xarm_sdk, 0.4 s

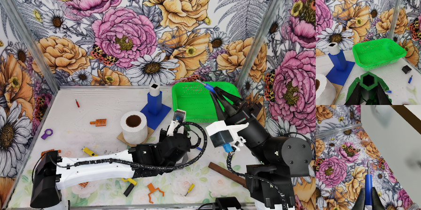R 171 -196 547, 66 62 42, -10 -48 87, 11. L 252 -140 294, 90 -35 -25, -36 -93 0, 22. Camera -145 -50 876, 65 -1 -76, -2 -100 0
right.set_servo_cartesian([171.1, -195.9, 546.9, 64.4, -15.0, 140.4])
right.set_gripper_position(98)
left.set_servo_cartesian([251.5, -140.2, 294.4, 179.2, -75.4, -20.1])
left.set_gripper_position(201)

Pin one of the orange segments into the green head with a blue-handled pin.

right.set_servo_cartesian([171.0, -195.7, 546.8, 64.4, -15.0, 140.4])
right.set_gripper_position(0)
left.set_servo_cartesian([253.6, -138.4, 290.9, 175.9, -75.6, -16.9])
left.set_gripper_position(0)
